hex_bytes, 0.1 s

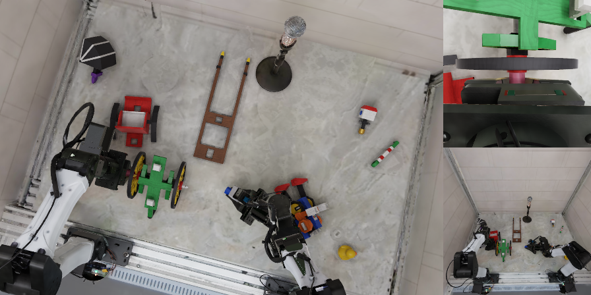R 32 1079 6, -75 46 47, -54 -4 -84, 21. L -271 1050 67, 26 97 -5, -23 2 -97, 20. Camera 1139, 0 99 13, 100 0 0

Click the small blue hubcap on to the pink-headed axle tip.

7E28448707BA7906BCE43800800800800800800EDA
